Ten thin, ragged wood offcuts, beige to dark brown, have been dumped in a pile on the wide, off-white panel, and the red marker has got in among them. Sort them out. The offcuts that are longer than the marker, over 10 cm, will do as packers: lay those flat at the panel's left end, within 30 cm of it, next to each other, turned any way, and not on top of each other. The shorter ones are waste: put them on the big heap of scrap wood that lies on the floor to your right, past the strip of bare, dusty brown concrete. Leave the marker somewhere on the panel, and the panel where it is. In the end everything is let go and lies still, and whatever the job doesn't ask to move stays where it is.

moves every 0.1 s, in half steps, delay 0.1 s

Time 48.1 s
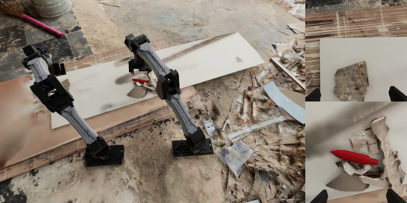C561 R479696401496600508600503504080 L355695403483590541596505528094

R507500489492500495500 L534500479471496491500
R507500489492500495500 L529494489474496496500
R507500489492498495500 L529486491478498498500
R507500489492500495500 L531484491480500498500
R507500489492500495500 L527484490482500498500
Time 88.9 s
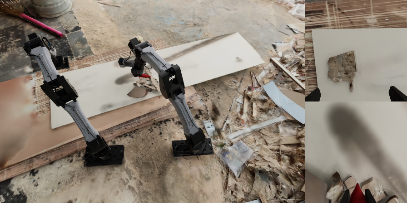C561 R471706406469595509520497598022 L362689403486596523596507528094

R498492502
hold
hold
R500506500
R500508498
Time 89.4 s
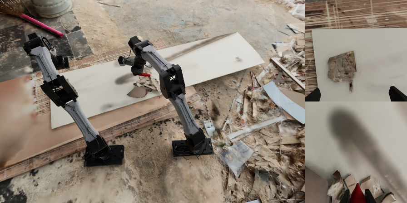C561 R470704406468594510520496598022 L362689403486596523596507528094

R500508498
R500508498
R500508500
R500508498
R500508500
R530508507498506498500
R559508511498512498500
R585506518496516498500
R592490526500518500500
R586476532506516503500
R578478525506514503500
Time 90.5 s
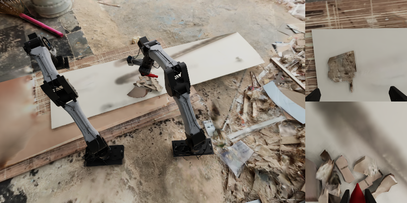C561 R482707408472596508528501596022 L362689403486596523596507528094

R576484521504512502500
R576488521502512500500
R579492519502512500500
R583496517500512500500
R583500515500512500500
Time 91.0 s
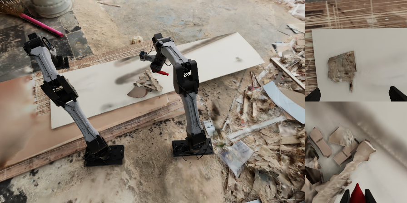C561 R501706413473596512540500592022 L362689403486596523596507528094

R581500517502512500500
R577514515500512500500
R571524514502512500500
R561530515502512500500
R541522512502508500500
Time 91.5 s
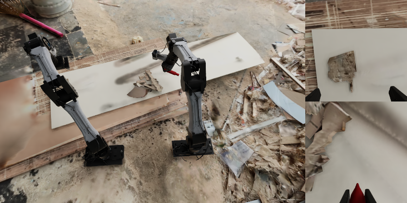C561 R519710416475596513549502587022 L362689403486596523596507528094

R525522512504506500500
R515530507
R512540503
R512536503500502500500
R511532507
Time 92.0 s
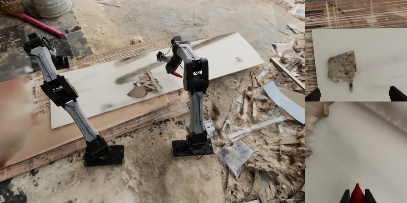C561 R524714417475596514553501585022 L362689403486596523596507528094

R508528505
R506530501
R504536496
R507542495
R507544495
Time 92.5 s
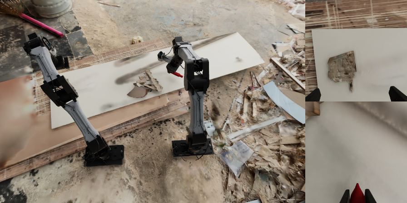C561 R525716419475595517553499585022 L362689403486596523596507528094

R506542497
R504538496496500500522
R503538494494500499522
R503536492492500499513
R503534492492500499500
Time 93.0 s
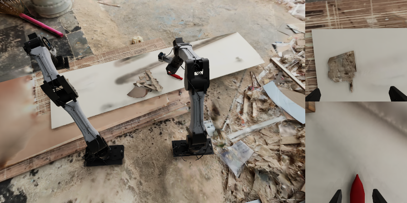C561 R526717419475595518554498584043 L362689403486596523596507528094

R503534492492500499500
R503534492492500499500
R503532492494500499500
R501522494
R500510496
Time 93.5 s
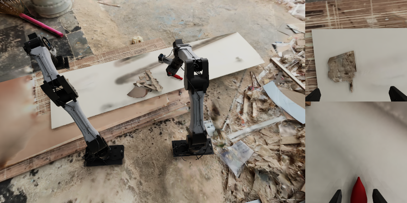C561 R526720418475596515554500584043 L362689403486596523596507528094

hold
hold
hold
hold
R507466493498504500500
